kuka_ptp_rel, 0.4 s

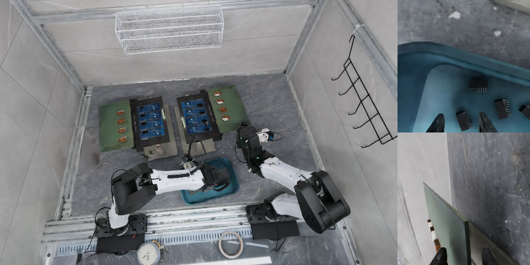R joints 23 72 24 21 23 101, 349 -226 131, 90 -4 -44, -44 1 -90, 31. L joints -74 115 76 -57 -22 -102, 153 0 36, 33 19 -92, 45 -89 -2, 33. Camera -112 -12 973, 47 -2 -88, -8 -100 -1

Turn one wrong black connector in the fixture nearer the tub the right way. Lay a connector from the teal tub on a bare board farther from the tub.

R: PTP_REL {A1 -0.09, A2 0.13, A3 0.02, A4 -0.18, A5 0.07, A6 0.05}
R: GRIP(31.8)
L: PTP_REL {A1 0.08, A2 -0.06, A3 -0.04, A4 -0.22, A5 -0.13, A6 0.39}
L: GRIP(32.0)
